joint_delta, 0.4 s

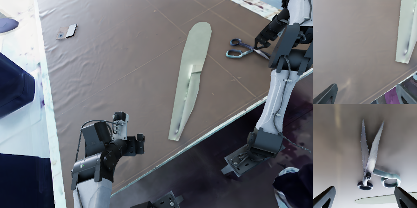R joints -50 147 145 -78 -14 115, 373 -605 81, 29 4 -96, -27 96 -4, 92. L joints -13 61 52 -50 11 16, 253 149 163, 44 -27 -85, -52 -85 0, 92. Camera 0 11 705, 52 -2 -85, -45 -86 -25

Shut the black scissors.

R496511499494494512500 L501500500496502502501
